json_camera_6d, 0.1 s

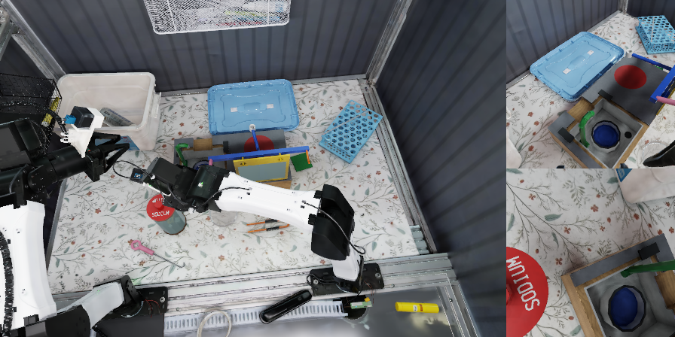R -206 41 790, -44 -6 90, 29 -95 8, 22. L -300 -57 676, 63 -39 67, 72 61 -33, 30. Camera 923, -2 -46 -89
{"right": {"position": [-0.206, 0.041, 0.790], "rotation": [-0.849, -0.295, -0.438, 0.292, -0.953, 0.076], "gripper": 0.022}, "left": {"position": [-0.300, -0.057, 0.676], "rotation": [0.280, -0.691, -0.666, 0.721, 0.609, -0.329], "gripper": 0.030}}

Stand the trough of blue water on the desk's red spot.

{"right": {"position": [-0.201, 0.014, 0.789], "rotation": [-0.817, -0.308, -0.488, 0.263, -0.952, 0.160], "gripper": 0.022}, "left": {"position": [-0.300, -0.057, 0.676], "rotation": [0.280, -0.692, -0.666, 0.721, 0.609, -0.329], "gripper": 0.030}}
